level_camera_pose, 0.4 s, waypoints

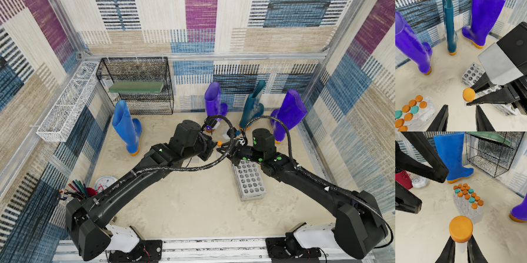R 87 661 439, -83 35 42, 46 3 89, 15. L 48 593 428, 60 51 61, 71 0 -70, 31. Camera 889, -1 78 62, 100 1 0
R522665360417535542546503589015 L512648357560551561571500430031

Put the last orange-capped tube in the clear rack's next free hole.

R520661363417530546549500587008 L516650362560550563573500431031
